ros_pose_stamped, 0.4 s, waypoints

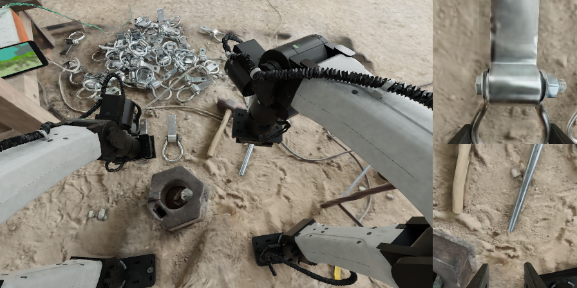R 254 -135 184, 12 -4 -99, -26 -97 1, 32. L 316 168 49, 29 -5 -96, 4 -100 7, 67. Camera 57 0 570, 45 -12 -89, -14 -99 6
right_pose: {position: {x: 0.2537, y: -0.1352, z: 0.1842}, orientation: {x: 0.990, y: -0.129, z: 0.060, w: 0.014}}
right_gripper: {position: 0.0316}
left_pose: {position: {x: 0.3159, y: 0.1681, z: 0.0486}, orientation: {x: 0.989, y: 0.027, z: 0.145, w: 0.031}}
left_gripper: {position: 0.0672}

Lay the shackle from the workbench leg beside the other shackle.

right_pose: {position: {x: 0.2537, y: -0.1352, z: 0.1843}, orientation: {x: 0.990, y: -0.129, z: 0.060, w: 0.014}}
right_gripper: {position: 0.0318}
left_pose: {position: {x: 0.3159, y: 0.1681, z: 0.0485}, orientation: {x: 0.989, y: 0.027, z: 0.145, w: 0.031}}
left_gripper: {position: 0.0802}
